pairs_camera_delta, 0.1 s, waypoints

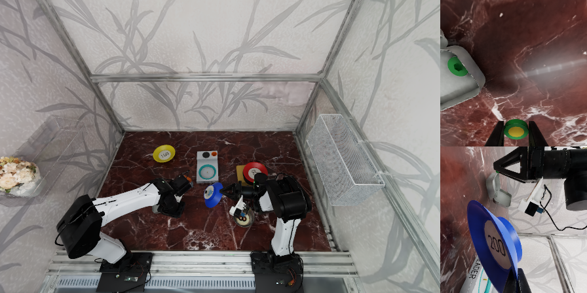R 10 207 864, -99 -2 13, -9 -65 -76, 3. L -203 305 847, 0 63 78, 97 20 -16, 23. Camera 905, -1 -63 -78

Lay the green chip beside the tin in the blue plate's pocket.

R: position x=+0 y=+0 z=+0 rotation rx=+0.0 ry=-0.1 rz=+0.3 grip=-3 | L: position x=+23 y=-23 z=+3 rotation rx=+0.5 ry=+19.3 rz=+2.6 grip=-5
